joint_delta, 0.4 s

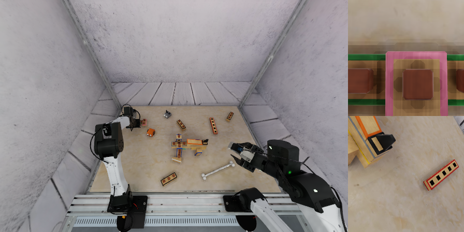R joints 11 34 55 -60 -11 -50, 186 -235 267, 70 32 -64, 70 -50 51, 57. L joints 8 126 86 -21 2 3, 516 374 24, 49 4 -87, 8 -100 0, 57. Camera -43 62 784, 65 0 -76, 0 -100 0

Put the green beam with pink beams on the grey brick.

R500500500500500500501 L500505510501507507501
